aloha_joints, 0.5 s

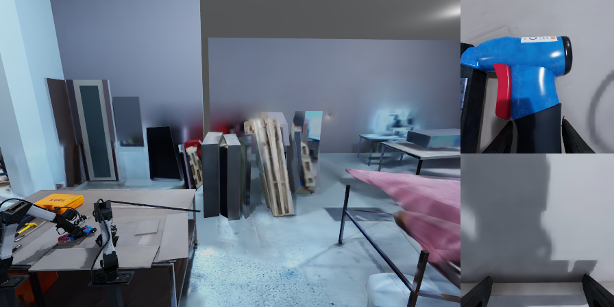R joints 29 123 85 -59 -3 29, 313 -123 14, -14 0 -99, -1 -100 1, 92. L joints -22 111 64 -11 6 6, 418 128 46, 46 -29 -84, -49 -87 3, 49. Camera -1054 -956 1041, 97 -4 -24, -4 -100 0
[-0.379, 1.931, 1.120, -0.195, 0.105, 0.102, 0.54, 0.503, 2.153, 1.484, -1.034, -0.055, 0.513, 1.00]

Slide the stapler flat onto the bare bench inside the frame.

[-0.441, 2.046, 1.403, -0.237, 0.022, 0.009, 0.07, 0.541, 2.099, 1.387, -1.055, -0.108, 0.528, 1.00]
